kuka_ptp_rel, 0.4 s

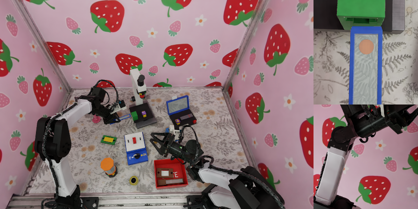R joints 36 67 12 60 -27 100, 226 -54 211, 47 88 7, -8 13 -99, 45. L joints -10 114 88 -48 26 53, 416 155 93, 18 -49 -86, -93 -37 2, 25. Camera -141 -67 884, 64 -1 -77, -2 -100 -1

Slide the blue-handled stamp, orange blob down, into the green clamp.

R: GRIP(46.0)
L: PTP_REL {A1 -0.06, A2 0.20, A3 -0.11, A4 0.67, A5 -0.93, A6 1.25}
L: GRIP(0.0)
